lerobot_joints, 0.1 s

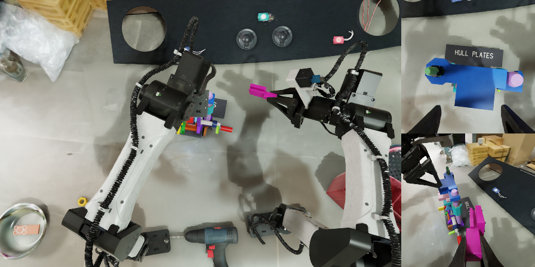R joints -24 78 71 -51 -65 -55, 328 -211 295, 57 74 -36, 79 -62 -1, 16. L joints -35 104 110 -70 -10 -19, 368 13 260, 46 -10 -88, -23 -97 -1, 71. Camera 87 17 829, 30 -5 -95, -15 -99 0
{"right_j1.pos": -24.4, "right_j2.pos": 77.8, "right_j3.pos": 70.6, "right_j4.pos": -51.2, "right_j5.pos": -65.2, "right_j6.pos": -55.4, "right_grip.pos": 17, "left_j1.pos": -34.5, "left_j2.pos": 104.0, "left_j3.pos": 110.3, "left_j4.pos": -70.0, "left_j5.pos": -10.4, "left_j6.pos": -19.0, "left_grip.pos": 76}

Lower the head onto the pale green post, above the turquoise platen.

{"right_j1.pos": -24.4, "right_j2.pos": 77.8, "right_j3.pos": 70.6, "right_j4.pos": -51.2, "right_j5.pos": -65.2, "right_j6.pos": -55.4, "right_grip.pos": 0, "left_j1.pos": -34.7, "left_j2.pos": 102.4, "left_j3.pos": 110.3, "left_j4.pos": -71.0, "left_j5.pos": -9.4, "left_j6.pos": -18.2, "left_grip.pos": 76}
